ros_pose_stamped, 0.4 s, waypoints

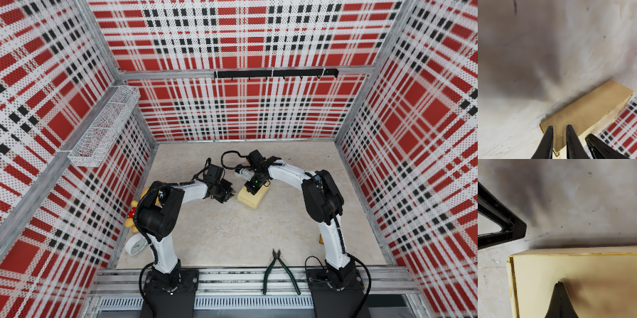R 372 0 56, 7 37 -93, 81 -56 -17, 0. L 364 81 42, 31 -53 -79, 69 -45 57, 15. Camera -123 35 884, 64 1 -77, 0 -100 -2
right_pose: {position: {x: 0.3720, y: 0.0004, z: 0.0557}, orientation: {x: -0.877, y: -0.441, z: -0.115, w: 0.153}}
right_gripper: {position: 0.0000}
left_pose: {position: {x: 0.3640, y: 0.0807, z: 0.0423}, orientation: {x: 0.851, y: 0.413, z: 0.026, w: 0.323}}
left_gripper: {position: 0.0149}

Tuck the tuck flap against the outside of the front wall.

right_pose: {position: {x: 0.3800, y: -0.0096, z: 0.0942}, orientation: {x: -0.877, y: -0.443, z: -0.105, w: 0.150}}
right_gripper: {position: 0.0400}
left_pose: {position: {x: 0.3182, y: 0.0995, z: 0.1040}, orientation: {x: 0.873, y: 0.440, z: -0.038, w: 0.207}}
left_gripper: {position: 0.0602}
